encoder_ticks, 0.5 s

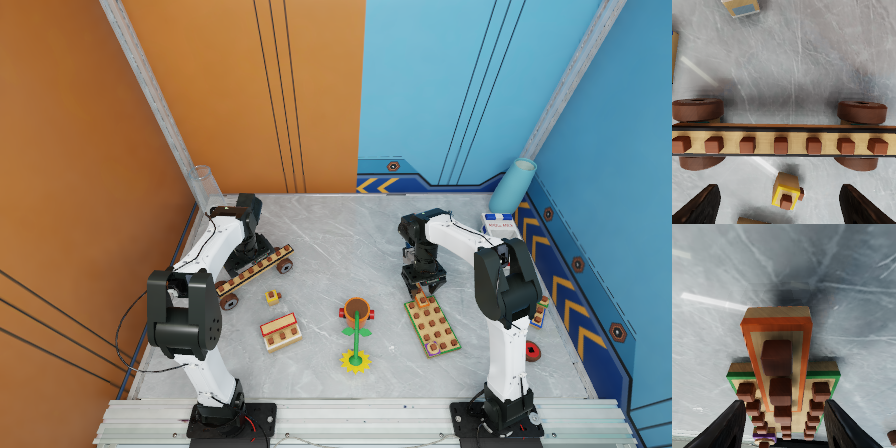R joints 21 120 92 -78 -2 6, 307 -181 50, -26 -7 -96, 26 -97 0, 56. L joints -4 101 82 -62 -9 -43, 363 307 116, 17 15 -97, 64 -77 0, 85. Camera -135 58 871, 65 1 -76, 0 -100 -1
2288,3418,3094,1166,2024,2112,56,1999,3200,2984,1347,1945,1560,85

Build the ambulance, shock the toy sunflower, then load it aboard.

2291,3425,3056,1207,2026,2116,55,1999,3200,2984,1347,1945,1560,84
